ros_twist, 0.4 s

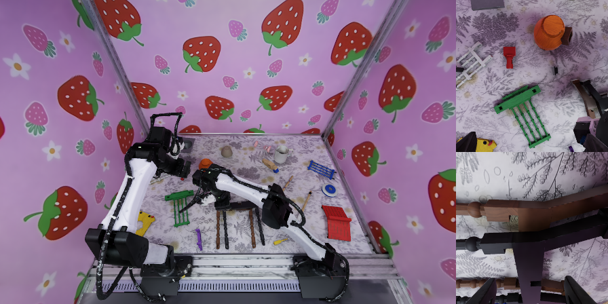R 244 69 73, 5 -22 -98, 100 8 3, 60. L 310 267 254, 39 -11 -91, -26 -96 0, 94. Camera -124 55 882, 64 0 -77, 0 -100 -1

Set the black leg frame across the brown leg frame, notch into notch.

right_twist: {linear: {x: 0.001, y: 0.000, z: 0.001}, angular: {x: -0.01, y: 0.00, z: 0.00}}
right_gripper: {position: 0.061}
left_twist: {linear: {x: 0.000, y: 0.000, z: 0.000}, angular: {x: 0.00, y: 0.00, z: 0.00}}
left_gripper: {position: 0.094}
